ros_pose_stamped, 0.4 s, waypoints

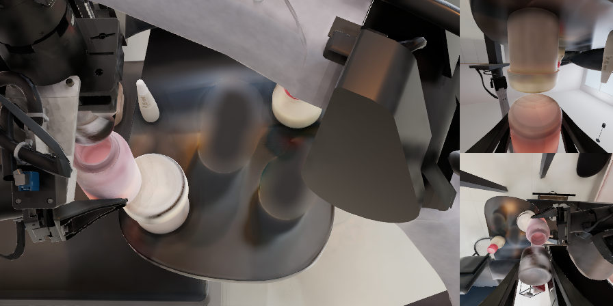R 281 70 868, 1 1 -100, 31 95 1, 43. L 278 77 730, -9 -98 -18, 100 -9 -2, 62. Camera -5 9 1328, 40 -9 -91, -32 -95 -5
right_pose: {position: {x: 0.2805, y: 0.0695, z: 0.8678}, orientation: {x: 0.155, y: 0.988, z: 0.006, w: 0.005}}
right_gripper: {position: 0.0435}
left_pose: {position: {x: 0.2783, y: 0.0767, z: 0.7296}, orientation: {x: 0.563, y: 0.523, z: -0.476, w: 0.427}}
left_gripper: {position: 0.0616}

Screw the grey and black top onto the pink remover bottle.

right_pose: {position: {x: 0.2814, y: 0.0753, z: 0.8496}, orientation: {x: 0.139, y: 0.990, z: -0.010, w: -0.002}}
right_gripper: {position: 0.0405}
left_pose: {position: {x: 0.2785, y: 0.0769, z: 0.7297}, orientation: {x: 0.564, y: 0.522, z: -0.476, w: 0.428}}
left_gripper: {position: 0.0214}
